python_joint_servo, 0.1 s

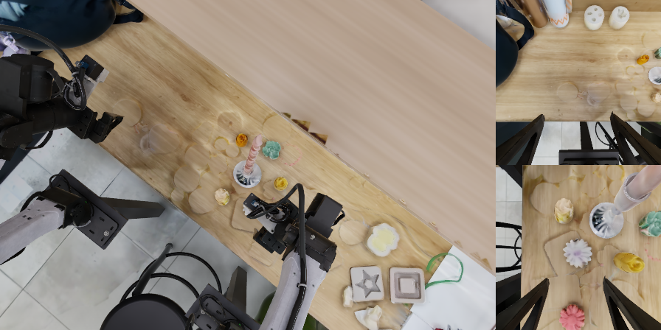R joints 4 96 59 -52 -27 -83, 277 -147 64, -1 45 -89, 100 -2 -2, 74. L joints 15 60 58 -59 8 14, 250 288 194, 51 -1 -86, -1 -100 0, 91. Camera 261 -98 868, 11 8 -99, 60 -80 0
right.servo_j([0.078, 1.669, 1.029, -0.907, -0.463, -1.457])
right.gripper.move(0.074)
left.servo_j([0.261, 1.049, 1.009, -1.023, 0.146, 0.239])
left.gripper.move(0.091)

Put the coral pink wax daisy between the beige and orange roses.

right.servo_j([-0.048, 1.605, 1.092, -1.048, -0.266, -1.614])
right.gripper.move(0.075)
left.gripper.move(0.092)
